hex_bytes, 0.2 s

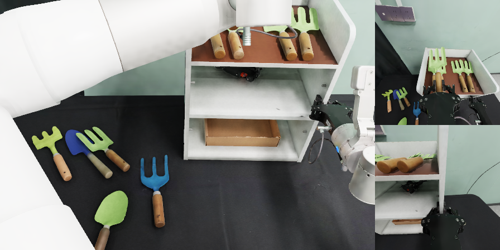R 324 502 567, 1 21 98, 100 0 -1, 11. L 87 284 568, 1 51 86, 100 -6 3, 20. Camera 719, 2 72 69, 100 -3 0

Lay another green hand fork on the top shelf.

800800800800800800FFF7BD8DC8587E87F6824FFF
